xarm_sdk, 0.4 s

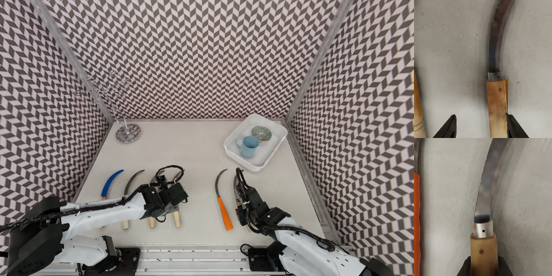R 179 -205 25, 41 19 -89, 37 -93 -3, 22. L 194 118 53, 36 6 -93, 23 -97 3, 46. Camera -42 -58 798, 63 1 -78, 0 -100 -1
right.set_servo_cartesian([178.7, -204.8, 24.7, -178.3, -27.0, 20.9])
right.set_gripper_position(197)
left.set_servo_cartesian([194.2, 117.9, 53.5, 178.2, -21.3, 14.0])
left.set_gripper_position(416)

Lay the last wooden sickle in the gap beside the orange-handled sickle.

right.set_servo_cartesian([187.6, -148.3, 87.1, -173.1, -34.3, 12.8])
right.set_gripper_position(0)
left.set_servo_cartesian([173.2, 207.4, 111.5, 182.8, -16.4, 9.1])
left.set_gripper_position(417)
